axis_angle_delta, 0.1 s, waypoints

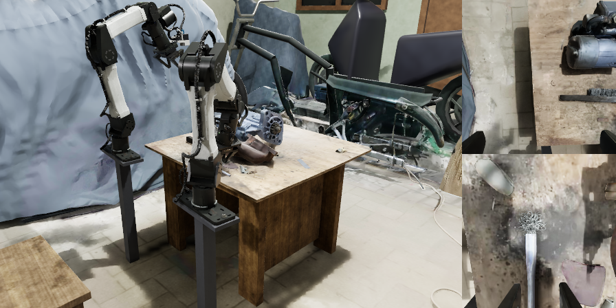R 203 -79 32, 5 36 -93, 100 -5 3, 32. L 280 326 304, 48 -1 -88, 2 -100 2, 94. Camera -527 -1066 509, 58 74 -35, 78 -62 0

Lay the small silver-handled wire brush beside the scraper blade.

right position: -0.7 -0.6 -2.3; rotation: -0.56 0.83 0.00 2.2; gripper: 3.1
left position: 0.0 0.0 0.0
